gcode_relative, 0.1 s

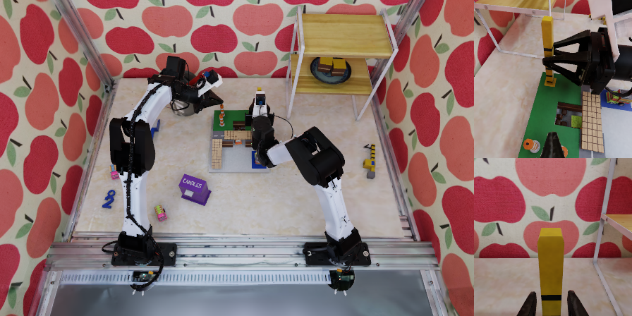R 516 -70 142, 100 -1 -2, -1 -100 0, 29. L 492 71 174, 14 -85 -50, -99 -16 0, 0. Camera -177 -2 968, 48 1 -87, 0 -100 -1

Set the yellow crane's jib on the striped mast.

T1 G91 G1 X-2.1 Y-0.3 Z0.5 A0.0 B0.0 C0.0 S29.8
